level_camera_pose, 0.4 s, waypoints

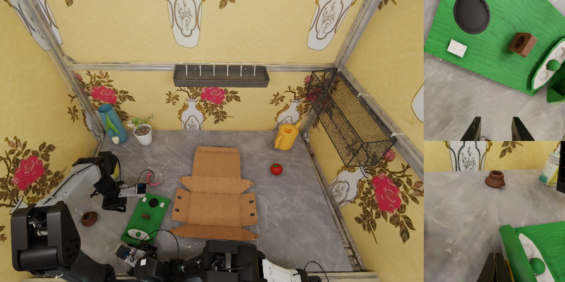R -287 806 190, -81 31 50, 46 -18 87, 0. L -332 755 327, 14 99 -9, 22 -12 -97, 29. Camera 845, 1 75 66, 100 -1 0
R428702297419531550546482587000 L417689332514599491522488403029

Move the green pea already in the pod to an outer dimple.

R427699297417528549546484587000 L424692321510598485498485401028
